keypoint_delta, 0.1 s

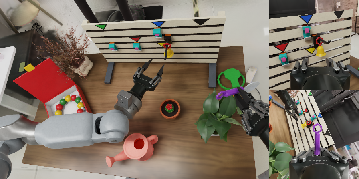R 144 562 208, -31 25 92, 40 -84 37, 16. L -88 671 397, 47 24 85, 85 13 -51, 51. Camera 857, -23 89 39, 97 26 0

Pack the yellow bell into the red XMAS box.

R500500500506486506493513494 L511500497501495504490499504
